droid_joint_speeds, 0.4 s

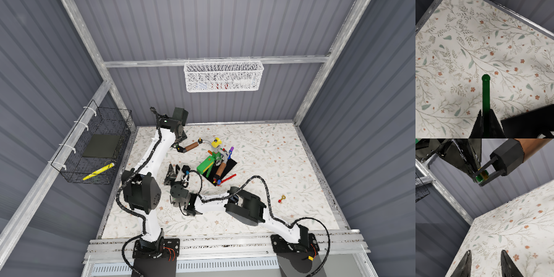R joints 72 147 103 48 59 32, 328 239 147, 97 22 4, 20 -79 -58, 33. L joints -17 108 108 -66 -21 -42, 438 237 220, 47 24 -85, 50 -87 4, 7. Camera -118 74 898, 64 -1 -77, -3 -100 -1

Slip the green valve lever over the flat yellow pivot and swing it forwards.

[0.00, 0.00, 0.00, 0.00, 0.00, 0.00, 0.64, -0.01, -0.05, -0.06, 0.02, 0.00, -0.01, 1.00]
